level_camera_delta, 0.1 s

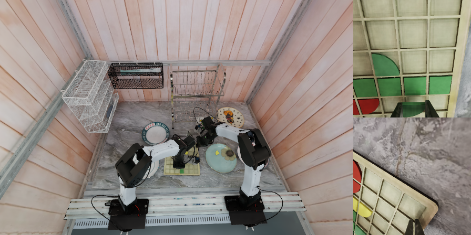R 147 873 447, -45 89 -3, 84 44 33, 2. L 28 859 315, 7 100 -3, -5 -3 -100, 23. Camera 892, 1 78 62, 100 -1 0

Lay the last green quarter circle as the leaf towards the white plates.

R515523491495501489499 L497510497498499502489
